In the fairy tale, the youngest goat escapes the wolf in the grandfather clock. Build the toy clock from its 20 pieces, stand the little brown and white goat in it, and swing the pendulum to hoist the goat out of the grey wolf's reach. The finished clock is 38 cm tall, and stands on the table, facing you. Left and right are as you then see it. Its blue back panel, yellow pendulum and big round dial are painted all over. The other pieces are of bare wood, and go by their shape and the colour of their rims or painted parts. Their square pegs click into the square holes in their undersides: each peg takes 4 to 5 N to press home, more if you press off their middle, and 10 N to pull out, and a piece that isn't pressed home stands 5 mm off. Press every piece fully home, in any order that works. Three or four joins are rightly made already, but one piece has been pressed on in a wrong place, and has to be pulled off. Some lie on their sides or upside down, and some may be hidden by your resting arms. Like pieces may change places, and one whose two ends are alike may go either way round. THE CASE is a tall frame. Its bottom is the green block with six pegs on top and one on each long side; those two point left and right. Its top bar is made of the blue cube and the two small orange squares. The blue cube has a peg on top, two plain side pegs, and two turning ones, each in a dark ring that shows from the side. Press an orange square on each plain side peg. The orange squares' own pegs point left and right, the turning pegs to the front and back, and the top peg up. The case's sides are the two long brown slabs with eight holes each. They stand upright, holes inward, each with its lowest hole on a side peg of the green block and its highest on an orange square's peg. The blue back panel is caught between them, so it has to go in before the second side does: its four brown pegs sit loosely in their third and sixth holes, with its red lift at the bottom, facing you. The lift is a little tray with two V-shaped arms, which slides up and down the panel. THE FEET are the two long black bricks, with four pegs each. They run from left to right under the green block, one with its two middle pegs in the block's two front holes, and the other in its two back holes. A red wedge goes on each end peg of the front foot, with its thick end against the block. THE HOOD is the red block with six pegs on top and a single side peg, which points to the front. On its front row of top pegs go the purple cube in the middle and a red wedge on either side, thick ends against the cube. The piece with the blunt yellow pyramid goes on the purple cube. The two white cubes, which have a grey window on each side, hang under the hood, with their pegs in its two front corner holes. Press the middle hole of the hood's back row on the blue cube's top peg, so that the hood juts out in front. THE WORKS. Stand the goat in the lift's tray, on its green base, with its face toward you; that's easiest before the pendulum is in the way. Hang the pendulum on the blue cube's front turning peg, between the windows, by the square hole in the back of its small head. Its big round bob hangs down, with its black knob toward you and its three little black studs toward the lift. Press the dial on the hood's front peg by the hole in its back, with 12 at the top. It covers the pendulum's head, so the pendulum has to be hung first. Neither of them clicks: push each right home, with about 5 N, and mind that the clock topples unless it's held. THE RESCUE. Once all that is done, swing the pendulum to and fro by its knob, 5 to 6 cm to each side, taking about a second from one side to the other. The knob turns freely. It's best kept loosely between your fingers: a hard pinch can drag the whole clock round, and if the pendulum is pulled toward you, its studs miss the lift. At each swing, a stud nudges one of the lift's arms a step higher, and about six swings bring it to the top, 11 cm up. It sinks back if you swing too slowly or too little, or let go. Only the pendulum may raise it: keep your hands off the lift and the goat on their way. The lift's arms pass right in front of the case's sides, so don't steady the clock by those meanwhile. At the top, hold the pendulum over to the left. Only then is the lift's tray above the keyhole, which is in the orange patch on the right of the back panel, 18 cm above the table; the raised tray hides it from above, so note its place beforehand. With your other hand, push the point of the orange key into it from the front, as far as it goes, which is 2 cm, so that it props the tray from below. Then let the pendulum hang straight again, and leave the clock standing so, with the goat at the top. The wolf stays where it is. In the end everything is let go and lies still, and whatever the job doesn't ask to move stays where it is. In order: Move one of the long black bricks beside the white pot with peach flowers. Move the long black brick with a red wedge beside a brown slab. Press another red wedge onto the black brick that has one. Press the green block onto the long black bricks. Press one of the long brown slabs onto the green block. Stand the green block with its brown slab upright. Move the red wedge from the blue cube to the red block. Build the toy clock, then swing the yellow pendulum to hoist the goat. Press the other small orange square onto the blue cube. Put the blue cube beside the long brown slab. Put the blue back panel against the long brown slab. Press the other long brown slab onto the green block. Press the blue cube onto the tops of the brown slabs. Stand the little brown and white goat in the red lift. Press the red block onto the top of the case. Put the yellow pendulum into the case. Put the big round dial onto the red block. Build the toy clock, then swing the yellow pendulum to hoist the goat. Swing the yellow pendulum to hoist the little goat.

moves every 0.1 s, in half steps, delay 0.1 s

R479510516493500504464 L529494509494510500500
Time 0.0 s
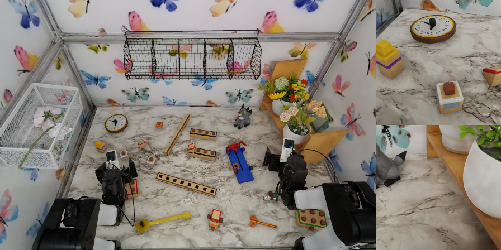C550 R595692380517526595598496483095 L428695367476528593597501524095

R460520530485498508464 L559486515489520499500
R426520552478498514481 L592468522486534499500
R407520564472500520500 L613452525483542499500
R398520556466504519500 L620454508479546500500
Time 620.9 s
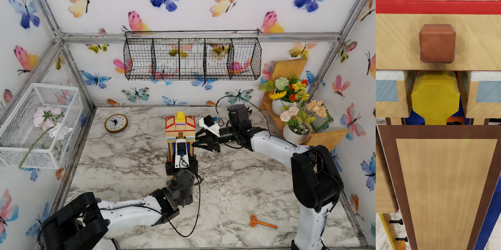C550 R502669374403525498498500600031 L493657361494498600600498506011

hold
hold
L500504500
L500504500
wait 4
L501504501
L500502503
L500502503
L498500504
L500500506
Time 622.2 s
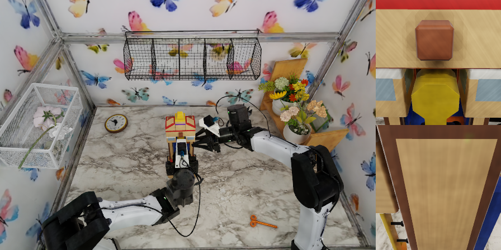C550 R502669374403525498498500600031 L493658362494498600600498505011

L500500508
L500500508
L500502508
L501502507
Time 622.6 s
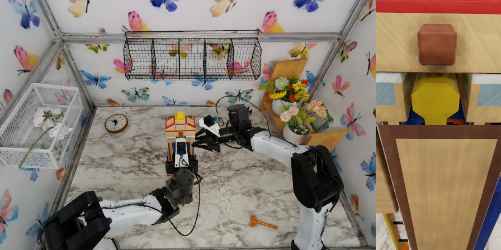C550 R502669374403525498498500600031 L493658362495498600600497505011

L501502507
L500502506
L498502504
L500502503
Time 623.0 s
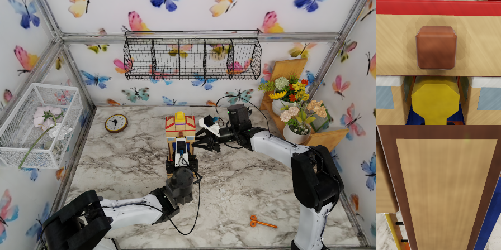C550 R502669374403525498498500600031 L493657363495497600600497505011

L500502503
hold
hold
L500504503
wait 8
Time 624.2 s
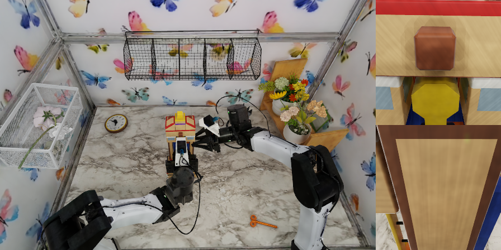C550 R502669374403525498498500600031 L493657363494498600600498506011

R494492484503492503490 L497504508
R488486468504484507490 L493504517
R483478451505474512490 L490506519498498504490
R477472432509466516490 L487508522
R474464413510456520490 L485510519498496504490
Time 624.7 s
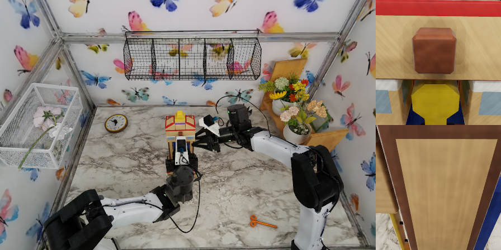C550 R502669374403525499499501600031 L493657364494498600600498505011

R471456398511448525490 L482510516497494505490
R471456398511448525490 L482510516497494505490
R472458399511448525490 L482510516497494505490
R472458399511448525490 L482510516497494505490
R472458399511448525490 L482510516497494505490
R480470429507464517490 L488508511498496504490
R488482460506478510490 L496506504500500503490
R497492481502490506490 L500504500
R504502504500502500490 L503502497500502500490
R504500502 L503502497
L503502497
L503502497
L501502499
L501502499
L501502499
L500502497
L503502497
L501502499
L501502499
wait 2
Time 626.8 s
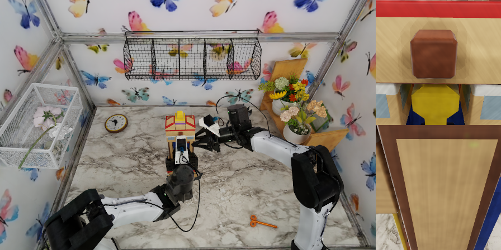C550 R502669374403525499499501600031 L493657365494498600600498505011

hold
L500502497500502500519
L500502497500502500519
L500502497500502500515
